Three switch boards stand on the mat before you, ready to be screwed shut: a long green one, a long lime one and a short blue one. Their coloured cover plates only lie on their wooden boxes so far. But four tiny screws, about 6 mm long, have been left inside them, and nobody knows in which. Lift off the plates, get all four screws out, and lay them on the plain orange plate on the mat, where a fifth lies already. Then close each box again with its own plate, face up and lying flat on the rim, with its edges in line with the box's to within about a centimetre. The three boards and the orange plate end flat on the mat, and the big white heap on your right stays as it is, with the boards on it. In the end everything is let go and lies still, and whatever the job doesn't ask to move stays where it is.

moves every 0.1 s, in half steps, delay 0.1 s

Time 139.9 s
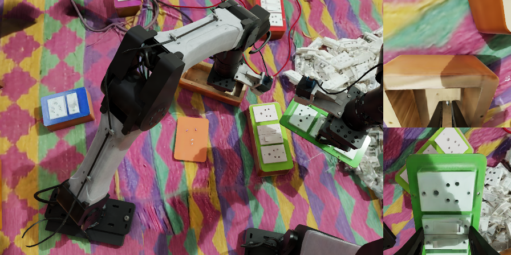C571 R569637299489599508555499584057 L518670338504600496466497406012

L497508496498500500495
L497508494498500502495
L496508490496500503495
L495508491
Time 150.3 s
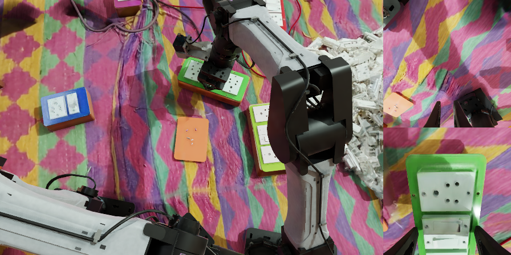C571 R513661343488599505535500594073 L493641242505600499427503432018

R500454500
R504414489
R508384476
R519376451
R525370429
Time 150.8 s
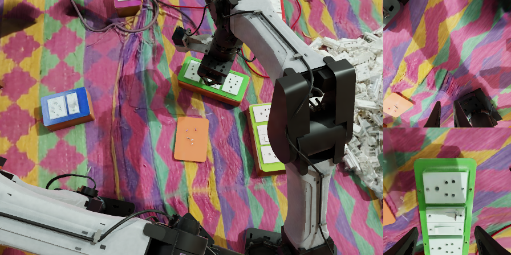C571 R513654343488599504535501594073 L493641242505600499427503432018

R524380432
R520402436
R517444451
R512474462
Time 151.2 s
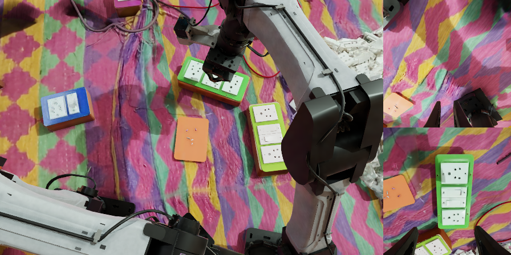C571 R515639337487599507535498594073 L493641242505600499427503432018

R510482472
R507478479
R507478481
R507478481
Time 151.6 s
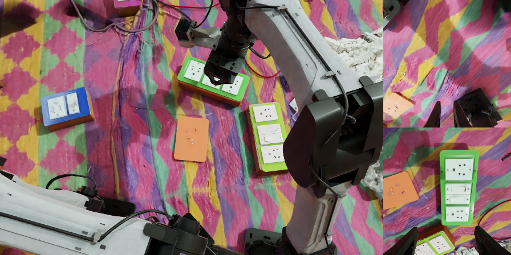C571 R516639335488599505535500594073 L493641242505600499427503432018

R505478483
R504480489
R501486494
R500496498
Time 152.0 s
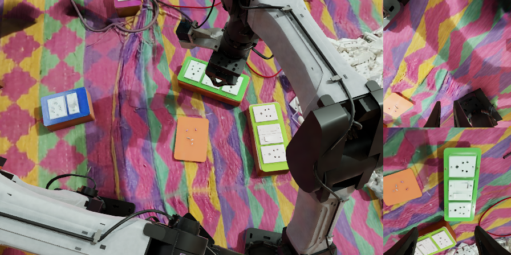C571 R516636333488599504534500594073 L493641242505600499427503432018

hold
hold
hold
hold
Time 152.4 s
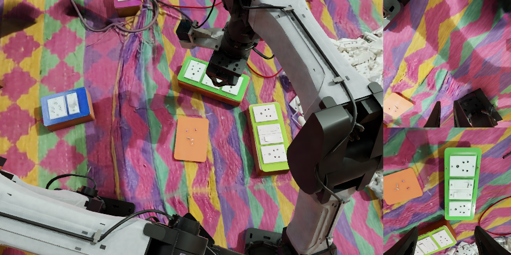C571 R516636333488599504534500594073 L493641242505600499427503432018

hold
hold
hold
hold
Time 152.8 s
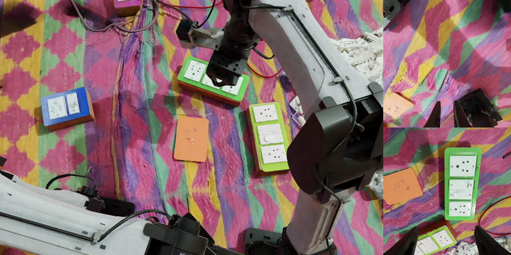C571 R516636333488599504534500594074 L493641242505600499427503432018

hold
hold
hold
hold
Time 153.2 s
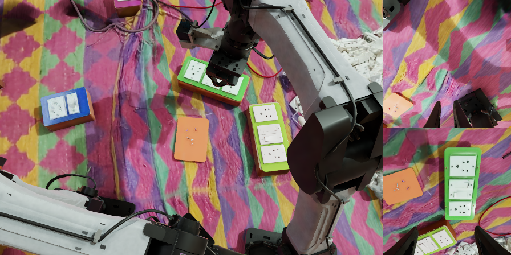C571 R516636333488599504534500594074 L493641242505600499427503432018

done
